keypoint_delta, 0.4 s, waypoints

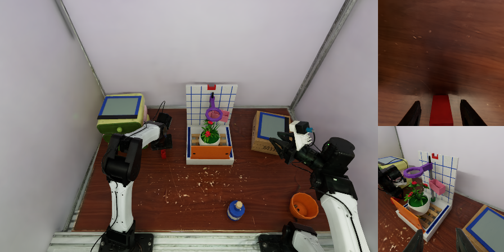R 311 577 413, -56 21 80, 82 0 58, 38. L -147 857 559, -4 96 27, 99 1 13, 49. Camera 883, -1 78 63, 100 1 0

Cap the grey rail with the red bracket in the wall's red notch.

R500500500504500503496500497 L499506496507500498498500497
